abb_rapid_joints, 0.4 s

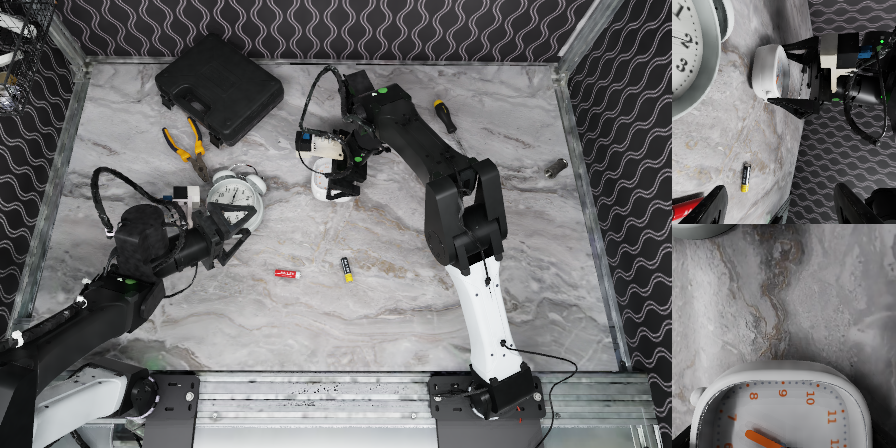R joints 24 143 122 -63 -26 -59, 427 -30 35, -10 44 -89, 99 -5 -14, 93. L joints -15 73 19 28 36 -75, 287 124 124, 55 -75 -37, 23 -28 93, 68. Camera 0 -28 852, 37 -1 -93, 0 -100 1
T_ROB_R: MoveAbsJ [23.8,142.8,121.6,-63.4,-26.1,-59.4], vmax, fine, tool0;
T_ROB_R: g_MoveTo 93.2;
T_ROB_L: MoveAbsJ [-15.5,73.3,18.7,28.1,35.6,-75.1], vmax, fine, tool0;
T_ROB_L: g_MoveTo 68.3;

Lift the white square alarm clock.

T_ROB_R: MoveAbsJ [23.9,143.1,120.6,-62.4,-26.0,-58.3], vmax, fine, tool0;
T_ROB_L: g_MoveTo 68.5;
